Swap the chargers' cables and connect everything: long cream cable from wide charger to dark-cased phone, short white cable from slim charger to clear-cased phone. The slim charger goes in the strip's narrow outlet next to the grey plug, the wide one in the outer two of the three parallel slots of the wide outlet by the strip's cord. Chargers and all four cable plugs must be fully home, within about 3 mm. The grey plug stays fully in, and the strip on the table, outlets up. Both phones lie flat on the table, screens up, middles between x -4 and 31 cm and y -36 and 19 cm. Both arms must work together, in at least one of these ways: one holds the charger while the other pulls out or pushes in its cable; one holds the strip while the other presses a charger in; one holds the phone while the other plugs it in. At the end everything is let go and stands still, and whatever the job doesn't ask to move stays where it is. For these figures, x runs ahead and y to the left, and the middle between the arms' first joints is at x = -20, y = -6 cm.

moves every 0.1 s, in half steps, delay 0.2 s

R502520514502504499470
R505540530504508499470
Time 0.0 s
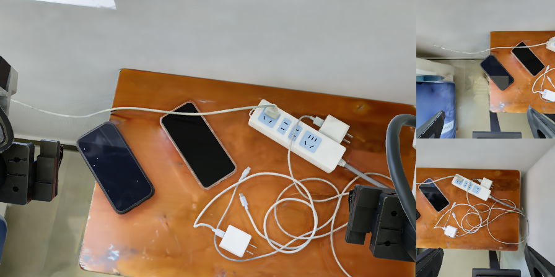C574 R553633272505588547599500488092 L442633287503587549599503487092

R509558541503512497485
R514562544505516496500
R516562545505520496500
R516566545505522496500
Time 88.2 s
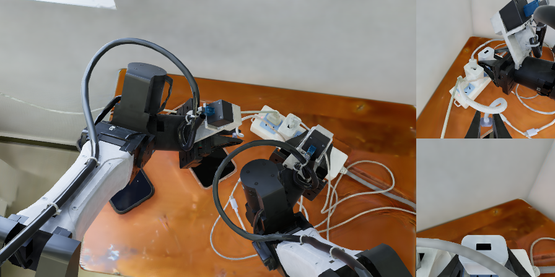C574 R549696308559528576580496440043 L512683305591542507508498400012

R497546482489490504490
R495554483484488503490
R494560481482488503490
R492566480480486502490
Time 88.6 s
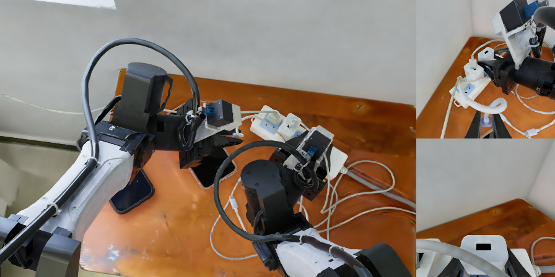C574 R549697308559528576580497440043 L512683305591542507508498400012

R491574478478484503490
R490580476476484503490
R490586474471482503490
R490578474473482502490
R490574474473482500490
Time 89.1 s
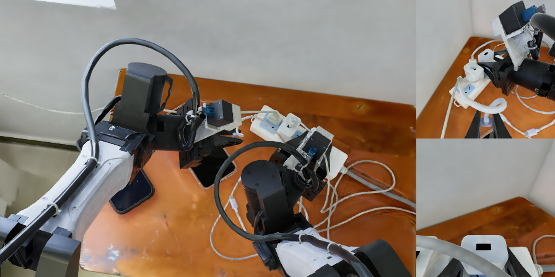C574 R549698309558529576580498440043 L512683305591542507508498400012

R490574474473482500490
R490574474473482500490
R490574474473482500490
R490574474473482500490
R493564477477484501490
R494552481481488500490
R497542482485490500490
R498530486489492499490
R500522487492494500490
R503512489496498499490
R501514489496498499490
R501514489494498500490
R501514489494498500490
R501514489
R501512491
R501512491
R501512491
R501512491
R501510491
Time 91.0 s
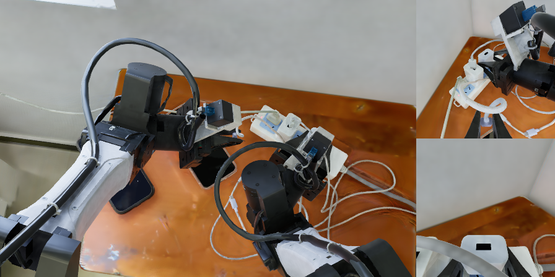C574 R549698309558529576580499440043 L512683305591542507508498400012

R501510491
R501510491
R501510491
R502510493
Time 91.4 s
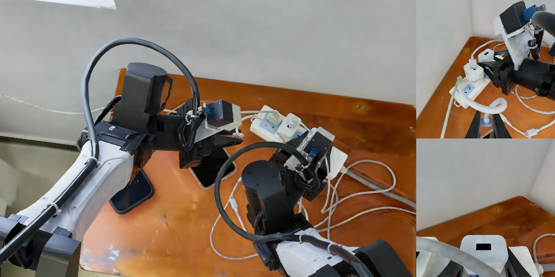C574 R549698308558529576580499440043 L512683305591542507508498400012

R502510493
R502510493
R502510493
R501508496
R501508496
R501508496
R501508496
R501508496
R501508496
R501508496
R501508496
R501502497499498498514 L479502494
R500494500500500500509 L460504487
R491490490500500500508 L437502478
R481468487508504500500 L418500473
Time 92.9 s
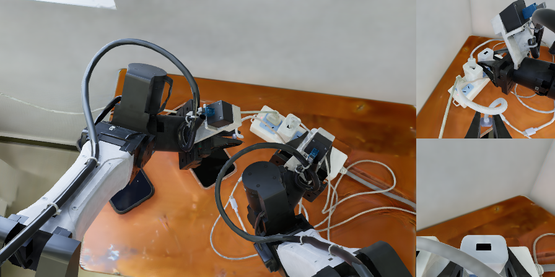C574 R549699307557531577581498441048 L511684304590542506508497400012

R478464482508504500500 L421494468509502495490
R470452478509504501500 L425488467513504494490
R464440478511506503500 L424488463513506494490
R466436485514508506500 L434490468515506493490
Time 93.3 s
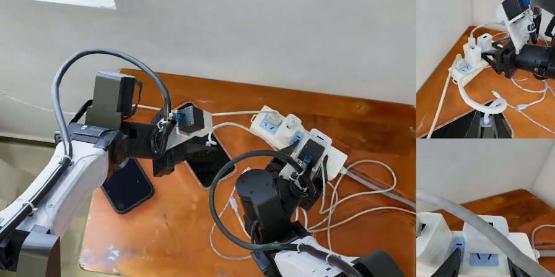C574 R546701304554535577583494444052 L499686302589544506510493401012

R459418509516510510500 L446488475519506492490
R454390533519512515500 L457488478517506493490
R455380550531512520500 L469486482513504494490
R451374559532512523500 L484486488513502494490
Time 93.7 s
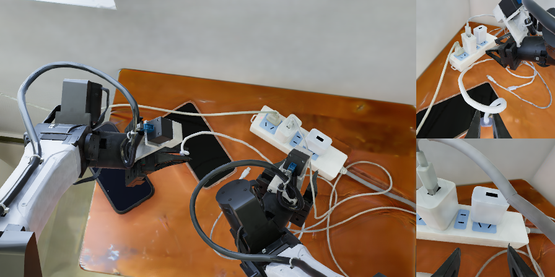C574 R541702297554544572584483448052 L489687298590544505509493401012

R454386554523510520500 L494486494511502495490
R458396553527508519500 L496486493506500494490
R475410560531508518500 L496486493505498494490
R496430560527508513500 L494486494505498494490
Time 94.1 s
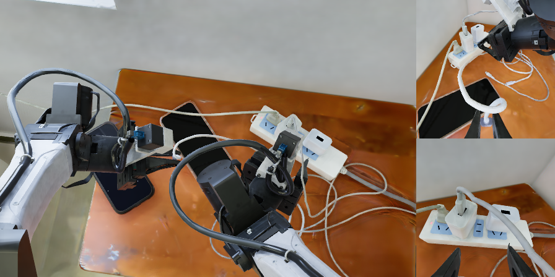C574 R535694302553548570584486447052 L486687297590543505507496400012

R503436556523508507500 L496490493
R510446553522508504500 L498494494
R512454551521508502500 L499498496
R513458550519508500500
